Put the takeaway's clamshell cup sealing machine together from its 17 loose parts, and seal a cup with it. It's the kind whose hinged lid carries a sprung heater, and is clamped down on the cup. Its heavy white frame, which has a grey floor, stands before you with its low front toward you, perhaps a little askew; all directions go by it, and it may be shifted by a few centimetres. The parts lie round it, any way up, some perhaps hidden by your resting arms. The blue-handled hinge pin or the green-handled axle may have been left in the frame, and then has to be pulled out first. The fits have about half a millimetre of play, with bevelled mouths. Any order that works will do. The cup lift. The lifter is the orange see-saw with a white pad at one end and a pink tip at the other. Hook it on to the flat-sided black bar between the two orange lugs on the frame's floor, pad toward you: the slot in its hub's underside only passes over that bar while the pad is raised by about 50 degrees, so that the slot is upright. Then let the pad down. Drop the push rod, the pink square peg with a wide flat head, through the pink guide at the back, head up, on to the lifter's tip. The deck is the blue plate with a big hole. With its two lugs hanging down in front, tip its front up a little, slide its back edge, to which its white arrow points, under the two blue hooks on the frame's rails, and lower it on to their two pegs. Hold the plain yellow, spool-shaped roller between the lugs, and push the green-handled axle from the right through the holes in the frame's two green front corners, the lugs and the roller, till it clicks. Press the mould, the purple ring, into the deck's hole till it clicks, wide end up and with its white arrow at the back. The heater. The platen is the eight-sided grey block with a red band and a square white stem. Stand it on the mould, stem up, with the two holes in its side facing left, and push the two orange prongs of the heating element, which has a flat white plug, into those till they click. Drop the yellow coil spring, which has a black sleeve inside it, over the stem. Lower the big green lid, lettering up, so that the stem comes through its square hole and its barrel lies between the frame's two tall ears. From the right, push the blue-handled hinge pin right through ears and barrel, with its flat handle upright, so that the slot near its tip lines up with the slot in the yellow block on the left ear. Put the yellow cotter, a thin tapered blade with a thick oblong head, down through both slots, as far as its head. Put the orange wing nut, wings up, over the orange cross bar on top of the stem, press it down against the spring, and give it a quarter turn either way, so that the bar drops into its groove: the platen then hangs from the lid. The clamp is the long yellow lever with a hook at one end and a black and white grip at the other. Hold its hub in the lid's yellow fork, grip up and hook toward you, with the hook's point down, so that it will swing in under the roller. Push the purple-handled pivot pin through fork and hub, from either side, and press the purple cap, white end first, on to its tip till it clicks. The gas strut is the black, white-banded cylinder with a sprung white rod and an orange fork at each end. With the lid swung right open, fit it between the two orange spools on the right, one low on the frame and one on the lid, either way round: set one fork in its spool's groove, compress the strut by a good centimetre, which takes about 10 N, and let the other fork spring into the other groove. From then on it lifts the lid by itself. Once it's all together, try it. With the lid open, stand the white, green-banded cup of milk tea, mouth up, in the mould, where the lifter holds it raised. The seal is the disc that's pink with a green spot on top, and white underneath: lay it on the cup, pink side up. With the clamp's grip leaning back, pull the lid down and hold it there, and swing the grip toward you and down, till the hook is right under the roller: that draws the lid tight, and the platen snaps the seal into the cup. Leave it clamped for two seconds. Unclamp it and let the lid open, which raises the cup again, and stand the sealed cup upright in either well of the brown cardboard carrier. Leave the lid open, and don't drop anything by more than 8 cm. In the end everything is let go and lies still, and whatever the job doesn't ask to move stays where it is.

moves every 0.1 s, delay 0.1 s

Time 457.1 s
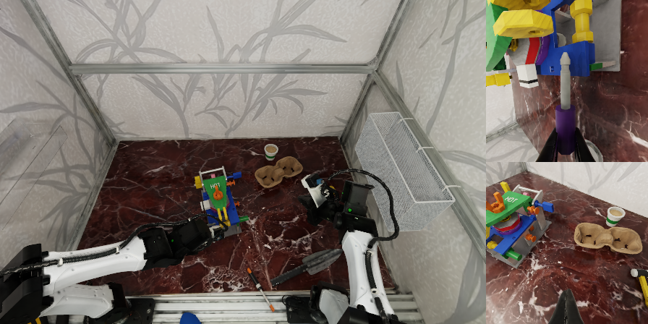C551 R544675355443551565576502565000 L457695338504573569514568428016

L507487508506497494490
L506487508506497494490
L506489507505497494490
L504492505504498496490
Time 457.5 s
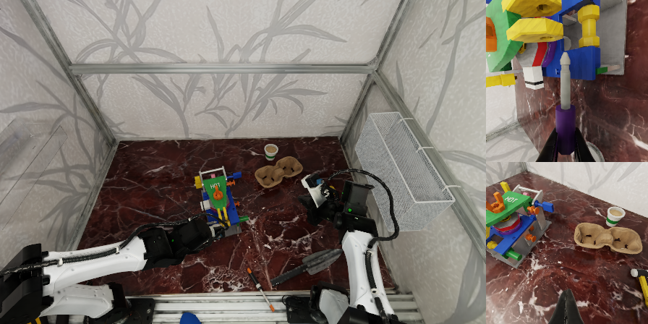C551 R544675355443551565576502565000 L458693339505570571516569430016

L502495503503499497490
L501497501
hold
hold
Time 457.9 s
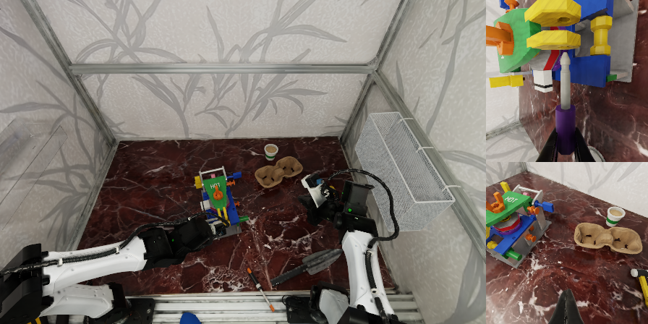C551 R544675355443551565576502565000 L459692340506568573519571432016

hold
L499501499
L499501499
L499501499
L499501499
L499502499
L499502499
L499502499
L499502499
L499502499
L499502499
L499502499
L499502499
R509504508496501497534 L489502496
R519509515492501493534 L480502494
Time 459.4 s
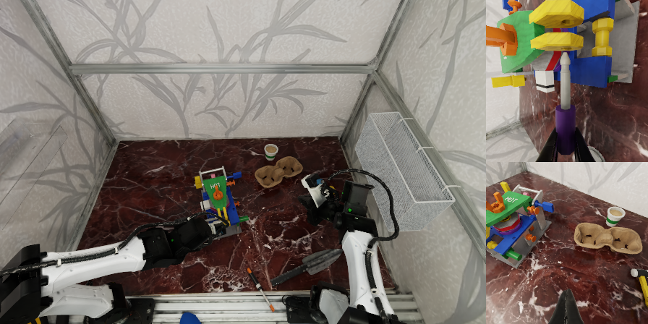C551 R544675355443551565576502565006 L459691340507567574520571433016

R526510521487501489522 L469504495492498498490
R531515521483502485500 L465507497485496496490
R532518517480502483500 L463516504479495495490
R533517514480503481500 L467525504475496494490
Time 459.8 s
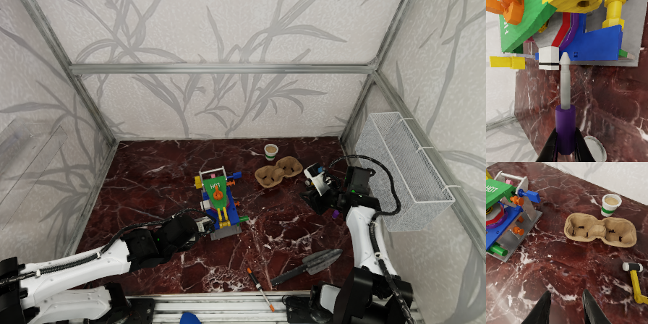C551 R551677363447563558576504565034 L450691340506570571527567431016

R534521513478503481500 L472532506472498493490
R535523511477503481500 L476534507472500491490
R536523510476503481500 L480536508471501490490
R536522510475502481500 L484533510472501488490
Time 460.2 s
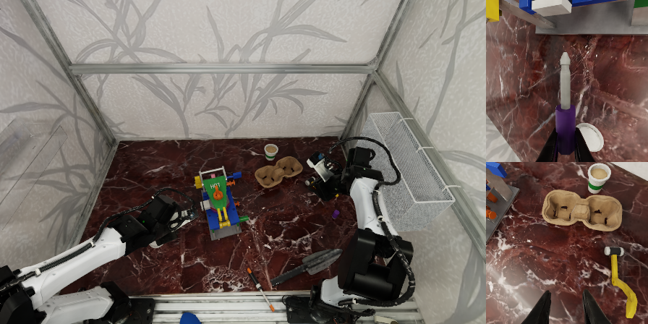C551 R559680371458577548577502563034 L438697344504583556538550422016

R536522508475502481500 L490528512474501486490
R534522507475502481500 L493524514476500485490
R532522504474502481500 L498526510477500485490
R531520503474501481500 L501529506477499485490
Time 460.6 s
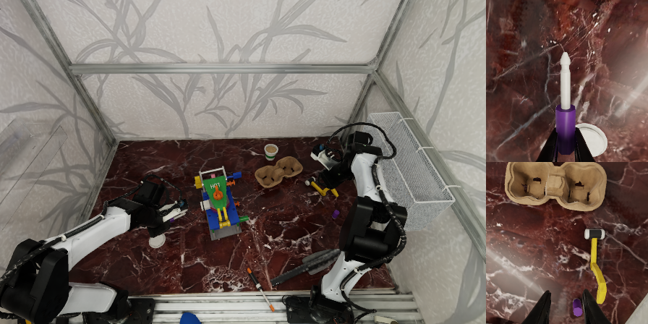C551 R570685380473591533579501561034 L429709348509594532549524416016

R530519501473501481500 L505520500483501488490
R527518497474501483500 L508509498490502491490
R521515490478501486500 L509499497495503493490
R516514486482501490500 L508497499497503494490
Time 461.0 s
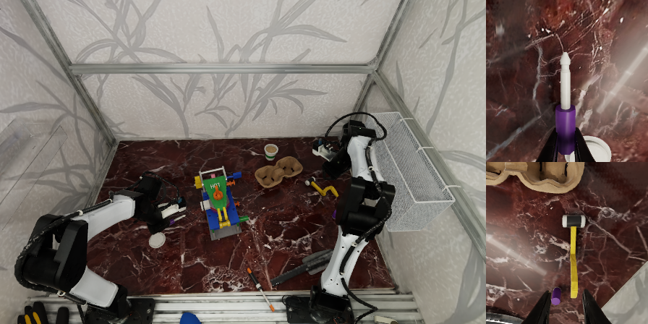C551 R580691389490599514580499560034 L427717350516597516553505415016

R512512485485501492500 L506497499497502495490
R511511489489501494500 L505497499497502495490
R509511491490500495500 L504498499497501497490
R506511489492500496500 L502501498497501498490
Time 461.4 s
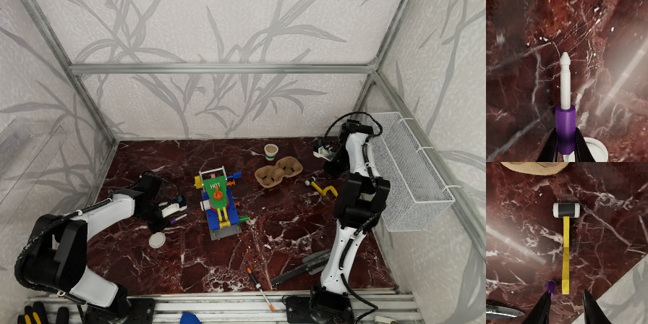C551 R583694389496600506580500559034 L429716350520597515552503414016

R505511490493500497500 L501502497
R504512489494500497500 L500502498
R503515488493500498500
R503516488493500497500
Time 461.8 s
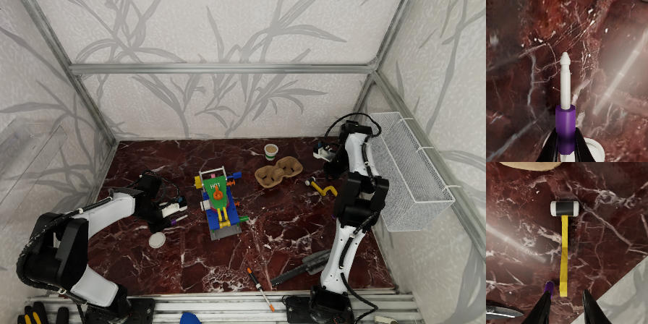C551 R583696389497600504581500559034 L429716349522597513551500414016

R503512490494501497500
R504510490494501497500
R503508490495500497500
R503507490494500498500
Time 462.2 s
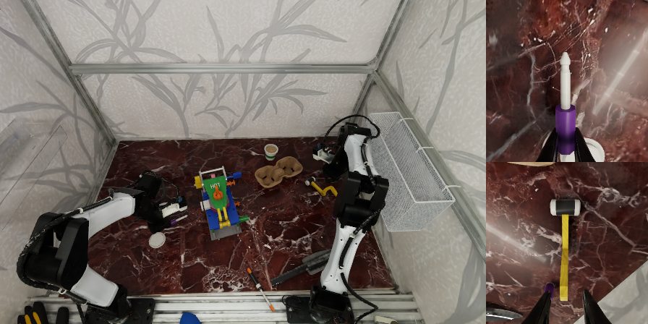C551 R584698389497600504581500559034 L429716349522597512551500414016

R503507489494500498500
R503506489494500498500
R502506490495500498500
R501506491495500499500
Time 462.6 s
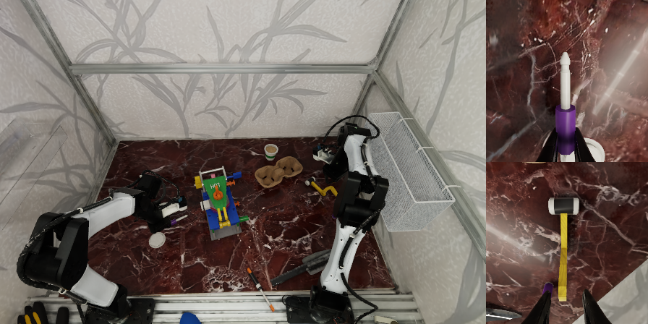C551 R584698388498600503581499559034 L429716349522597512551500414016

R500504493496500499500
R500501496
hold
hold
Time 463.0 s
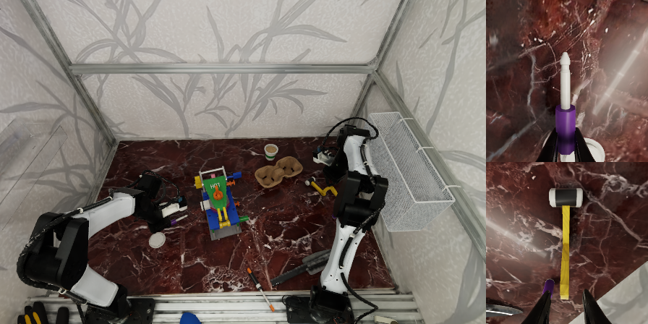C551 R585699386500600500581501559034 L429716349522597512551500414016

hold
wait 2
L500508501
L500516501501499499490
L500520500
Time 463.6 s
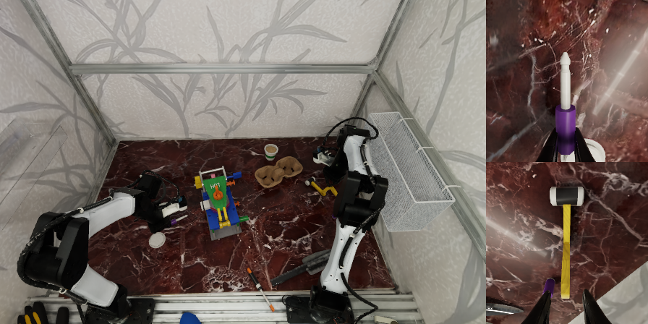C551 R585699386500600499581501559034 L429716350522597513551500414016

L499521497
L500515496
L500509497
L500505496
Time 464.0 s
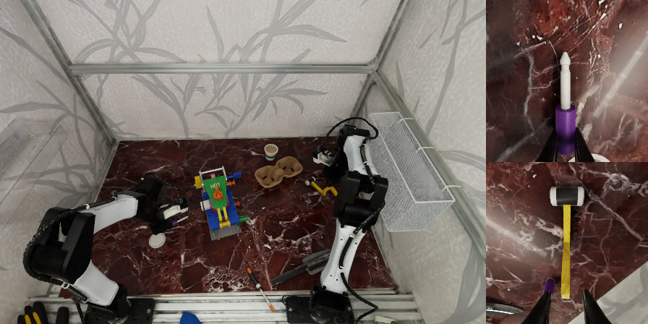C551 R585699386500600499580501559034 L429721351522597514551501414016

L500505494
L500505493498500500514
L500505493498500500512
L500504493498500500510
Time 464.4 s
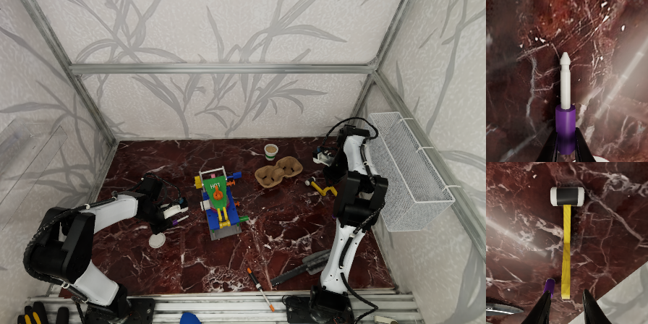C551 R585699386500600499580501559034 L429721351522596515551501414017

L500503495
L498493496
L497482496
L495474496
